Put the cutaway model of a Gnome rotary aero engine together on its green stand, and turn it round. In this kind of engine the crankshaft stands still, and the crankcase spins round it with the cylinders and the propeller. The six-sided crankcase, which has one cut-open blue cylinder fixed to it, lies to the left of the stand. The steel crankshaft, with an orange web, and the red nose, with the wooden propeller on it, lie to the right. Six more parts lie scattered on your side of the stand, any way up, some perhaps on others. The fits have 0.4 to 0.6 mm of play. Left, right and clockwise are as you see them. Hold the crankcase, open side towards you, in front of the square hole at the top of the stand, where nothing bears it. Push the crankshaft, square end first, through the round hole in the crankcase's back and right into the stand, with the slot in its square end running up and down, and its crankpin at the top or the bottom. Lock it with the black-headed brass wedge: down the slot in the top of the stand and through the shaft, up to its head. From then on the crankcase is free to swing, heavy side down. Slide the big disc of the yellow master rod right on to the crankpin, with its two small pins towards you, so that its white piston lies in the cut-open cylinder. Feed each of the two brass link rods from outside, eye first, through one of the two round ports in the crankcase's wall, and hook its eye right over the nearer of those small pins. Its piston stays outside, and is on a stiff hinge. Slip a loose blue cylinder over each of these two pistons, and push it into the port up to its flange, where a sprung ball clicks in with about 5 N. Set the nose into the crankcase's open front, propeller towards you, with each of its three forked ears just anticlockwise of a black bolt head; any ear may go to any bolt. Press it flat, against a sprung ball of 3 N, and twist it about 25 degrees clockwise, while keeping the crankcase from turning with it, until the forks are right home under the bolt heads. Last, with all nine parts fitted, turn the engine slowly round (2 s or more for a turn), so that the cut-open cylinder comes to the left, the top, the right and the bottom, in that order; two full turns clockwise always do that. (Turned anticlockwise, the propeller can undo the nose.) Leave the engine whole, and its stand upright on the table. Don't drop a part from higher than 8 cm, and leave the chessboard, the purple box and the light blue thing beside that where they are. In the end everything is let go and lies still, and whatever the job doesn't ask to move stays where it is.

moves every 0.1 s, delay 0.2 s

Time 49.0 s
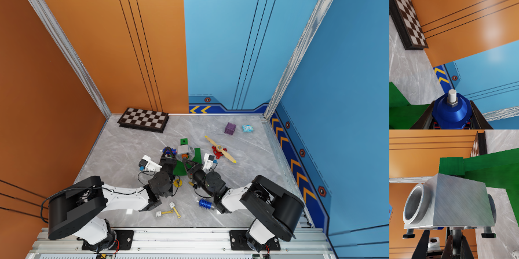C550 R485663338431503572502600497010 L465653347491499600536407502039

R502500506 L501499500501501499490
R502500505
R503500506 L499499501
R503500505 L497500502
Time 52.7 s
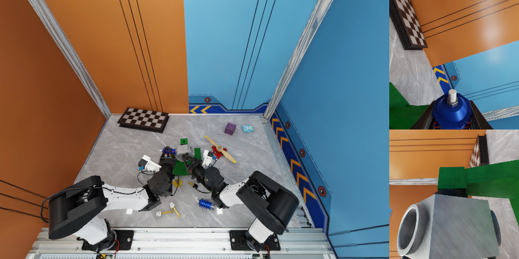C550 R484663343432503573502600497010 L465653347492498600535406501039

R502501503500514499500 L500497502
R505501506500522499500 L500497502
R508501507500525499500 L500497502
R504501506500523499500 L500498501
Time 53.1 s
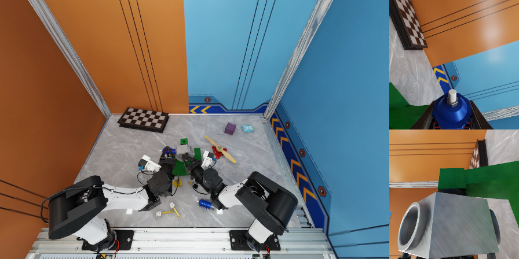C550 R484663343437503578502600497011 L465653347492498600535406501039

R501500505500521499500 L500499501
R503500508500515499500 L502499500
R504499511500508500500 L504499499500501501500
R504499512 L504498500
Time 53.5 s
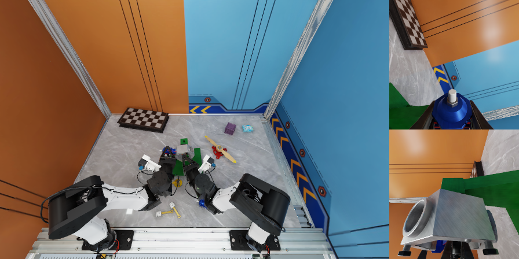C550 R485663343456503590501600498011 L465653347492498600535406501039

R505499514 L503497500
R505499515500503499500 L501497501500500500500
R504499513 L499497501
R506498513500504500500 L499498501
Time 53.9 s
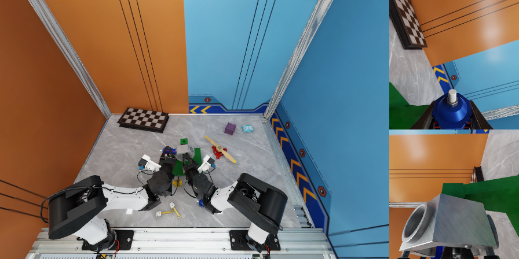C550 R486663345459502591501600498011 L465653347492498600535406501039

R508498513500504500500 L499498500500499501500
R508498512500504500500 L500499499
R507498511500504500500 L502499498
R506498510500503500500 L502499498
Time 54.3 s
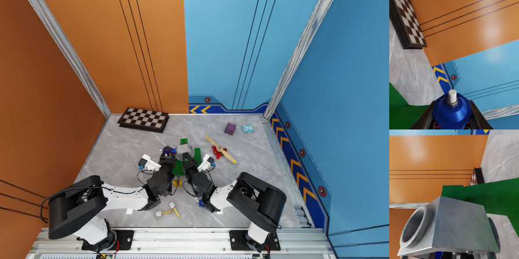C550 R486663346460502591502600498011 L465653348493498600535406501039

R505498510500502500500 L502499499
R503499507500501500500 L500498500
R501499505500500500500 L499498501
R499499503500499500500 L499498501
R497500501499498499500 L498498501
R497500501 L499498501
R497500501 L499498500
R497500501
R497500501
R497500501 L499498500
R497500501 L499498501
R497500501 L498498501
R498500500 L499498501
R498500500
